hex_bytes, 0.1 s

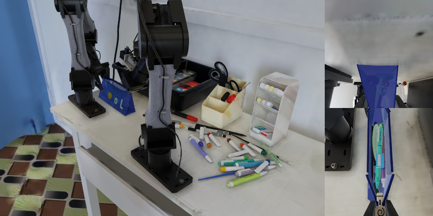R -114 432 887, -42 78 46, 78 5 63, 14. L -237 484 1022, 45 74 -51, 75 1 67, 33. Camera 530, 0 50 87, 100 0 0

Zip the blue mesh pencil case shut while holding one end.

84B7FF83980480D7EDEAD800800800800800800B53
